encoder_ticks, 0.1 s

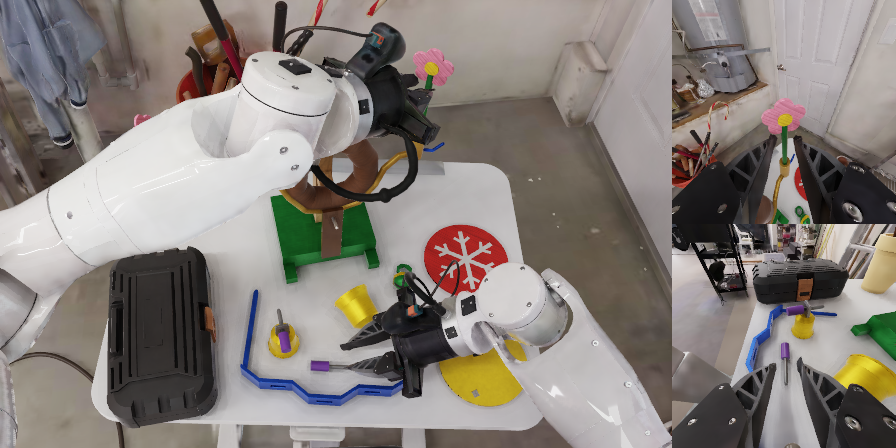R joints -80 -47 65 -101 6 16 68, 340 -61 41, 0 77 -64, 100 -1 -1, 25. L joints 14 -68 -24 -98 -95 43 37, 538 -131 352, 64 -61 -47, -69 -73 0, 27. Camera 7 -15 868, 56 -3 -83, -1 -100 3
1137,1512,2785,898,2116,2228,2821,25,2210,1273,1773,930,964,2536,2466,27

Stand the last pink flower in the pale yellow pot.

1137,1512,2785,898,2116,2228,2821,25,2210,1235,1795,990,1002,2515,2438,28
